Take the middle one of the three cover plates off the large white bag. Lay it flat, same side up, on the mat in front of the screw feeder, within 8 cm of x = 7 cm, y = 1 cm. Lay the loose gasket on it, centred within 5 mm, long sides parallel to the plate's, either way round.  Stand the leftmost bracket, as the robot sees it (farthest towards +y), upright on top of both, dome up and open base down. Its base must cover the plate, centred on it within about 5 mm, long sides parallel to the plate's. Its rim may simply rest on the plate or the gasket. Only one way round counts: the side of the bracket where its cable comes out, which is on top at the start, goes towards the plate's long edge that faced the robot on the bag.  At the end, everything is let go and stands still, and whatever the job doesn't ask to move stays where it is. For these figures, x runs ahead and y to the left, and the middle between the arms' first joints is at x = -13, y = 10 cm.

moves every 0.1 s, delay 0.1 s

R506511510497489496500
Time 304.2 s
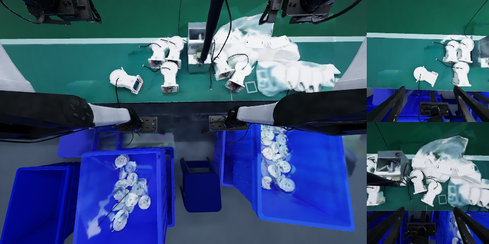C580 R569564345500588548600499502094 L420563343497588548600500506094

R513522520494479492500
R520536533490465488495
R524544540488455486495
R524545543489448484494
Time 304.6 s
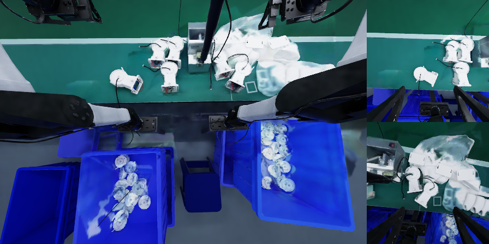C580 R574572351498592539598493521091 L420563343497588548600500506094

R524539544491444484500
R524535544492442483495
R526536543491442483500
R528540540489443482495
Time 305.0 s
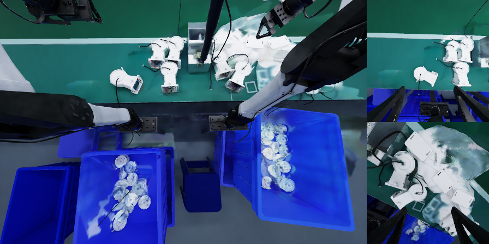C580 R583590368496597523568486572085 L420563343497588548600500506094

R529542538487443482500
R524538530487454486500
R519534522487464490500
R511526508488477496500
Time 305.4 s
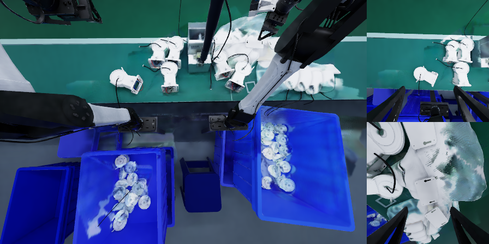C580 R592604383503599514527486595082 L420563343497588548600500506094

R505519501488486499500
R500511494490492501500
R498506490492496501500
R496503487493497502500
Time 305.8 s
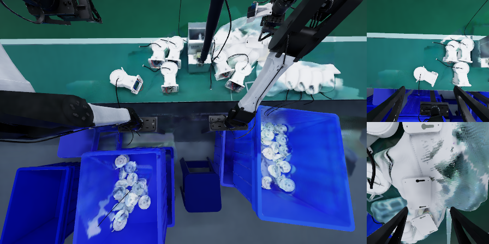C580 R595608387505599510517490598082 L420563343497588548600500506094

R496502488493498502500
R496502488494498502500
R496503489494498502500
R497504491495499502500
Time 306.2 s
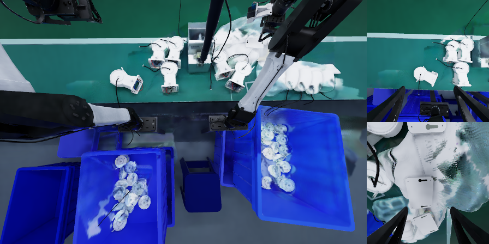C580 R594608386504600508516492598082 L420563343497588548600500506094

R498504493496499501500
R499503496
hold
hold
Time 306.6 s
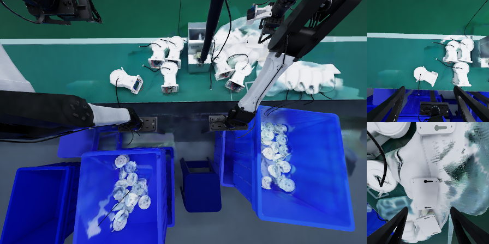C580 R594608383503600504515495599082 L420563343497588548600500506094

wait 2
R499511499497501499500
R498521497494502499500
R497528497493502499500
R496530499494502499500
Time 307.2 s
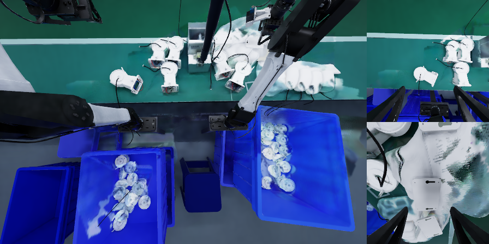C580 R594611382503600500515499599082 L420563343497588548600500506094

R497526502498502498493
R499521504501502498493
R500513505502502498500
R500507506502502499500
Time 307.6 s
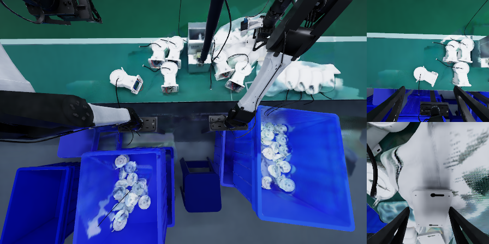C580 R593619381504600495514504599075 L420563343497588548600500506094

R500507506
R500507506
R500507505
R500507505
R500507505502502499469
R500507504501501499469
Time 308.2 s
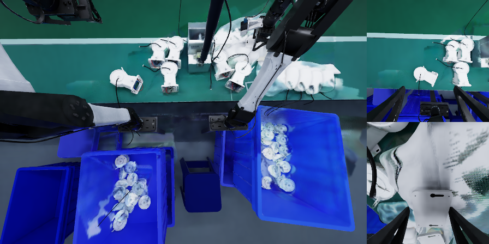C580 R593619383505600498515501599060 L420563343497588548600500506094

R498505499499501500484
R498505497498500501486
R498505497498500501486
R498505497498500501486
R496491494500500500490
R495478491501500500490
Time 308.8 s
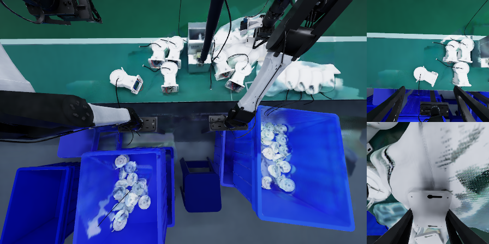C580 R593619383506600498516501599058 L420563343497588548600500506094

R494465488502500500490
R493453486503500500490
R493454486503500500490
R494457491505500499490
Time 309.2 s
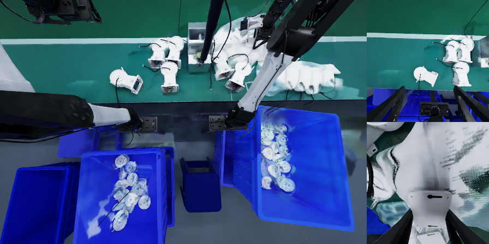C580 R593617381505600497516503599058 L420563343497588548600500506094

R496464495506500499490
R497470496505500499490
R497473496504500499490
R497474496504500499490
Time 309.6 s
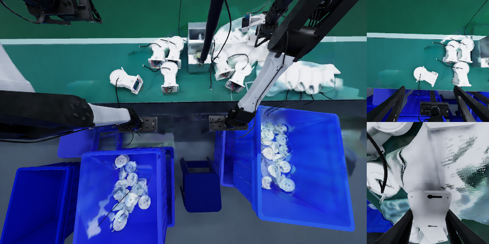C580 R592614380506600498516501599058 L420563343497588548600500506094

R498476497504500499490
R499481500504500500490
R500491501
hold
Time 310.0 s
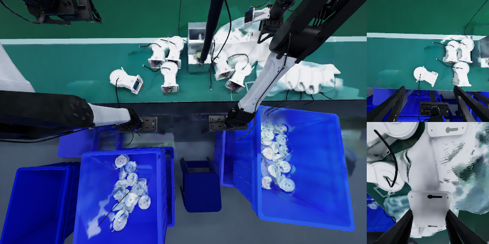C580 R592606380507600502516497599058 L420563343497588548600500506094

R500504500
R500504500
R500504500
R500504500
R500504500
R500504500
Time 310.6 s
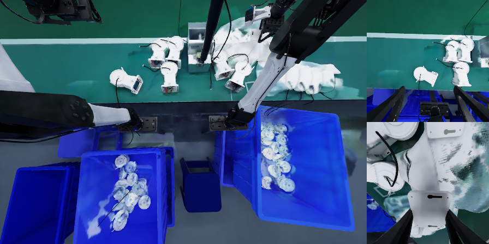C580 R592606380506600502516497599058 L420563343497588548600500506094

R500504500
R500504500
R500503501
R500502501
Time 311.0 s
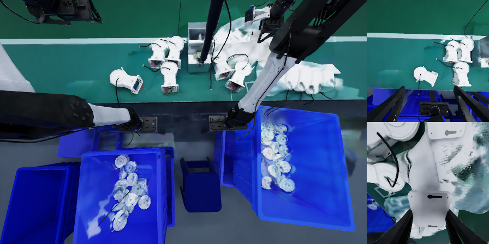C580 R591607379506600502516497599058 L420563343497588548600500506094

R500502501
R501502501
hold
hold
hold
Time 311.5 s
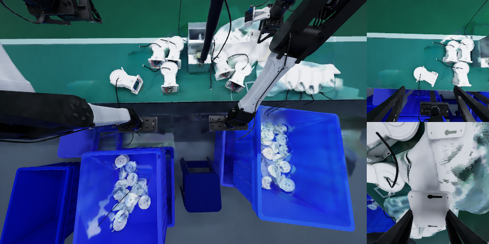C580 R591607379506600502516497599058 L420563343497588548600500506094

hold
R490501484
R480501469499501500490
R468496449
R462482446505503498490
R459479444508504497490
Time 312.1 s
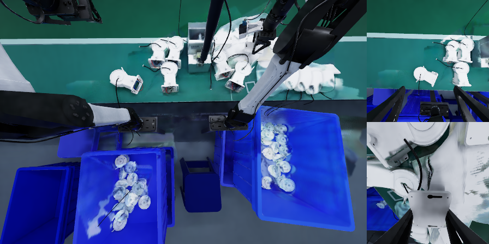C580 R585612365504600494516506599058 L420563343497588548600500506094

R459484445507505498490
R459492446505507499490
R457496448503508499490
R451498453502510500490
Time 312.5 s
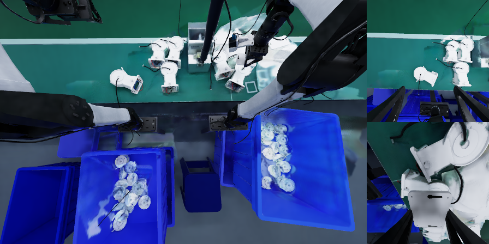C580 R570608344505600497518502598058 L420563343497588548600500506094

R446499458502512500490
R440502465501515501490
R436505469499518501490
R431507477497521502490
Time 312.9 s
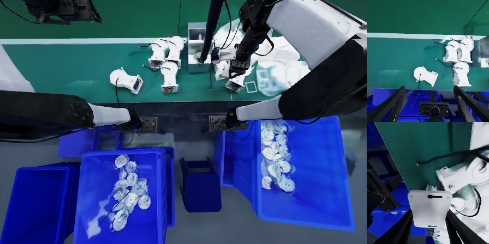C580 R548609330505600498522501598058 L420563343497588548600500506094

R429509482497524502490
R437519487497523502490
R445526493498522502490
R461538500501518502490
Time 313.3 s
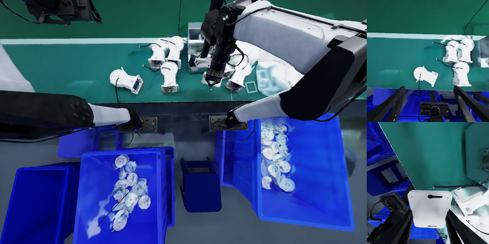C580 R529614324504600493532505595058 L420563343497588548600500506094

R472549502501514502490
R482554504502510502490
R484553508504507503490
R486539511505504504490
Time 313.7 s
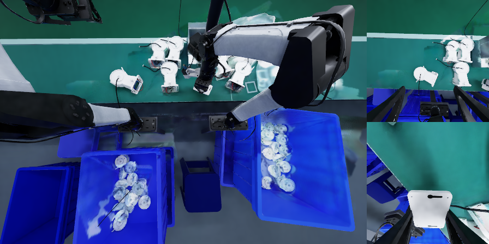C580 R523632321505599489544508590058 L420563343497588548600500506094

R487528512506503504490
R488517511505502504490
R491513508504501503490
R494508505503501502490
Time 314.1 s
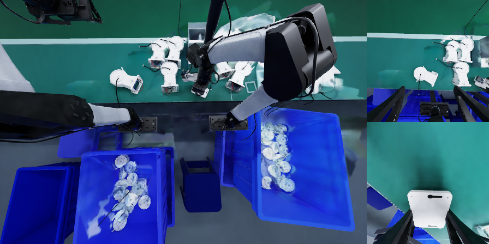C580 R521639322503600492545506589058 L420563343497588548600500506094

R495508503
R496508503502500501514
R496508503502500501512
R496508503502500501509
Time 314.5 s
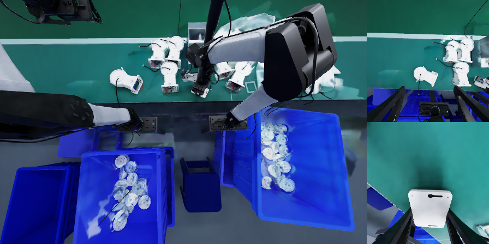C580 R520638321503600491545507589069 L420563343497588548600500506094

R497508506
R498508506
R498508506
R498508506
R497508506
R498508506
R498508506
R498508506
R498508506
R498508507
R498508507
R497508506
R497508506
R497508506
R498508507
R498508507
R498492506
R499475506
R500452507
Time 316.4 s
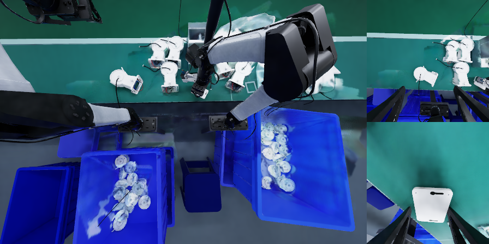C580 R520638321503600491545507589069 L420563343497588548600500506094

R501431507503501501500
R513428504503505500500
R528436497501509498500
R552457492499519496494
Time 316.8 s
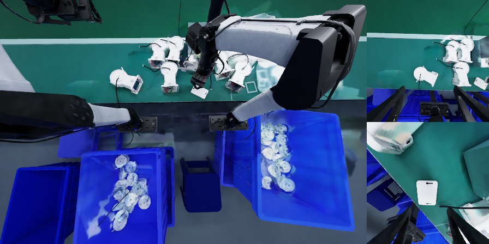C580 R519620326498600497547504588069 L420563343497588548600500506094

R566470492499526496494
R574482494501536496492
R576491493501542496495
R571498491500549496491
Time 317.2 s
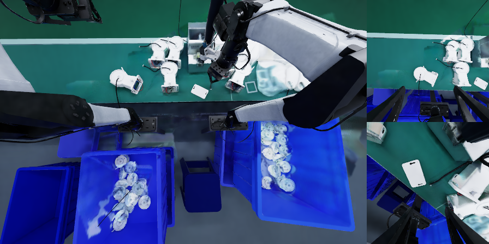C580 R538611326497600498572503569061 L420563343497588548600500506094

R566500493500555496493
R560501493500559496490
R557501493500563496494
R556502493500565497491
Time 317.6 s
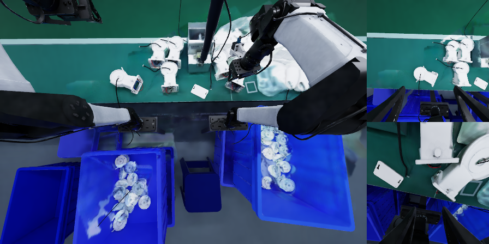C580 R560612325497600498599503517049 L420563343497588548600500506094

R557502494500567497493
R557502495500568496490
R556504497500568497493
R555505500500565496491
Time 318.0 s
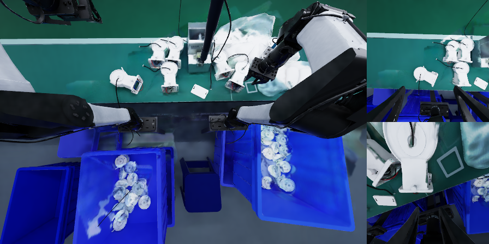C580 R578613321496600498586502448037 L420563343497588548600500506094

R555505503501563495494
R547513507502554494495
R540522508502545494500
R528531509502531494500
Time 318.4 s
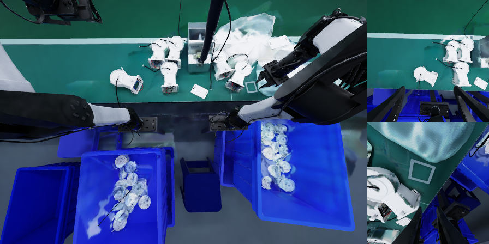C580 R592618321495600498540500408029 L420563343497588548600500506094

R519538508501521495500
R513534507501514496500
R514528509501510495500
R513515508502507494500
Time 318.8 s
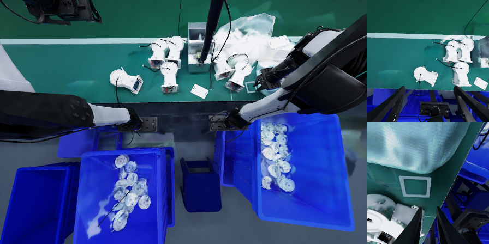C580 R595629322495600497521499402029 L420563343497588548600500506094

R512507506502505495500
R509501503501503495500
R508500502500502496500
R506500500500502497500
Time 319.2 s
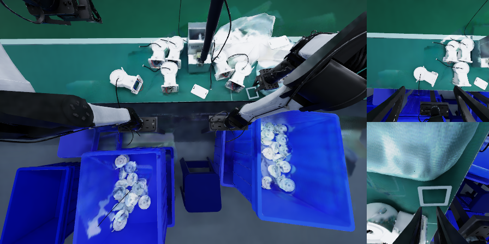C580 R597632324497600500517500401029 L420563343497588548600500506094

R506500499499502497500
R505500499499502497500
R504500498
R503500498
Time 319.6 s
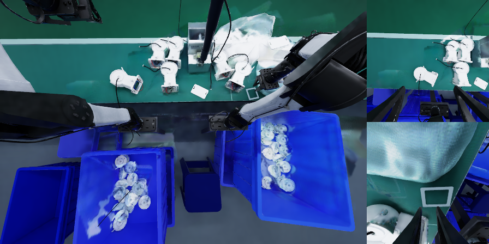C580 R598632324498600500516500401029 L420563343497588548600500506094

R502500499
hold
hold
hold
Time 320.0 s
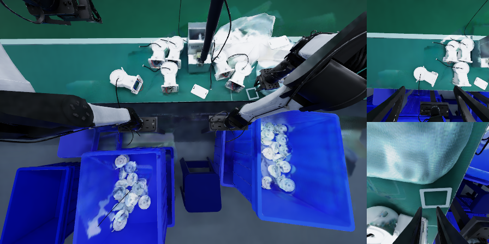C580 R598632324500600499515499401029 L420563343497588548600500506094

hold
R499508507500497501500
R498517514500493501500
R498521513500494501500
R498520510501495500500
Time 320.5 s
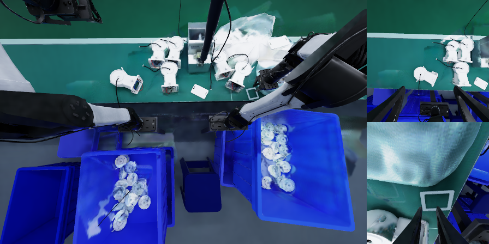C580 R598635325499600498516498401029 L420563343497588548600500506094

R499517507502496499500
R500516506502497499500
R500511506501497499500
R498509504501497500500
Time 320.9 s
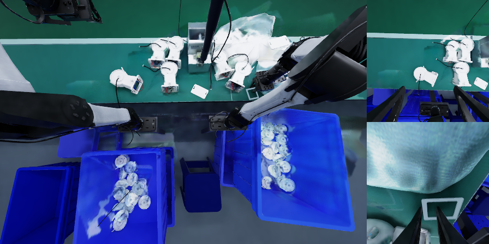C580 R598639325499600498517498401028 L420563343497588548600500506094

R499509504501497500500
R498509504501497500500
R498509504501497500500
R499509504501497500500
R499509504501497500471
R498509504501497500471
R498509500499497500491
